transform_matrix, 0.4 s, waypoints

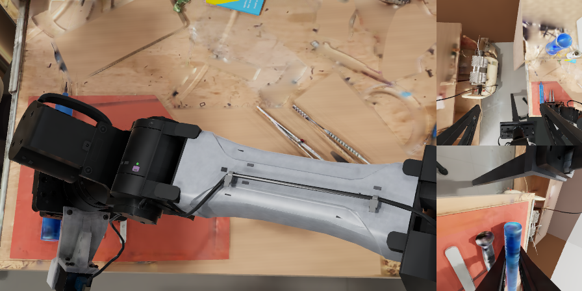R 150 247 21, 1 63 -78, 1 78 63, 20. L 273 442 306, 48 0 -88, -1 -100 0, 95. Camera 0 8 702, 30 7 -95, 2 -100 -7
right matrix: -1.000 0.005 0.007 0.150 0.009 0.778 0.628 0.247 -0.002 0.628 -0.778 0.021; gripper: 0.020
left matrix: 0.878 -0.012 0.479 0.273 -0.012 -1.000 -0.002 0.442 0.479 -0.004 -0.878 0.306; gripper: 0.095

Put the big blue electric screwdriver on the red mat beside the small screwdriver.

right matrix: -1.000 0.005 0.007 0.149 0.008 0.787 0.617 0.246 -0.002 0.618 -0.787 0.020; gripper: 0.035
left matrix: 0.878 -0.012 0.479 0.273 -0.012 -1.000 -0.002 0.442 0.479 -0.004 -0.878 0.307
